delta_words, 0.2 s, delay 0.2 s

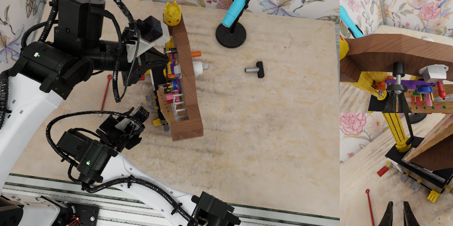R -106 640 167, 32 51 80, 74 40 -55, 15. L -17 464 241, 86 49 18, 20 1 -98, 3. Camera 764, -1 97 25, 100 1 0

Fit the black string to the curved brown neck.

R right 0 tipaway 0 L right 4 tipleft 1 close 3
